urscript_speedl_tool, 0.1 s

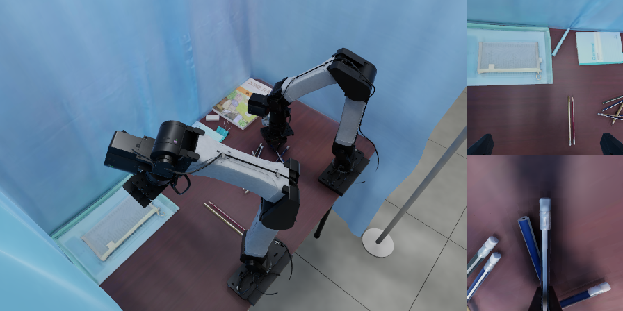R 140 983 773, 2 99 -11, 96 1 29, 6. L -190 668 443, -30 85 43, 66 -14 74, 95. Camera 1005, -1 80 60, 100 1 0

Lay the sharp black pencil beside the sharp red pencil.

speedl(in_tool([-0.006, -0.002, -0.073, 0.05, 0.03, -0.01]), a=5) # right
rq_move(255) # right
speedl(in_tool([0.000, 0.000, 0.000, 0.00, 0.00, 0.00]), a=5) # left
rq_move(0) # left
